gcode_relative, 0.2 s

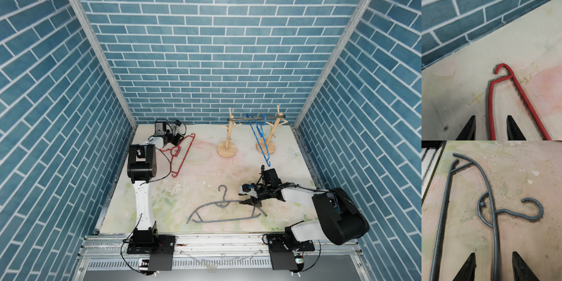R 189 -109 53, 2 81 -59, 100 -2 -1, 37. L 594 233 60, 63 -50 -59, -61 -79 0, 33. Camera -124 65 892, 63 -2 -77, -2 -100 2

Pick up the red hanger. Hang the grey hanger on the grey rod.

T1 G91 G1 X0.5 Y4.0 Z-8.7 A0.1 B-0.1 C0.1 S37.6
T2 G91 G1 X3.7 Y-1.4 Z-6.9 A-0.1 B-0.2 C0.0 S33.6
